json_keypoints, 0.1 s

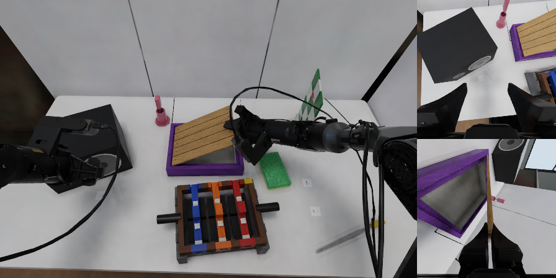R 434 -66 132, 49 76 -42, 3 47 88, 5. L 263 271 182, 46 -5 -89, -12 -99 0, 85. Camera 3 -16 637, 61 1 -79, 1 -100 0
{"right": {"points": [375.3, -157.2, 182.4, 433.9, -71.6, 120.7, 434.5, -59.9, 142.6]}, "left": {"points": [208.4, 277.4, 288.4, 257.0, 218.9, 181.8, 269.9, 322.7, 182.1]}}

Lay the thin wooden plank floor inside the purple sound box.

{"right": {"points": [374.2, -154.2, 179.4, 436.3, -68.5, 121.9, 436.1, -58.9, 139.5]}, "left": {"points": [208.4, 277.4, 288.4, 256.8, 218.5, 181.7, 270.0, 323.1, 182.1]}}
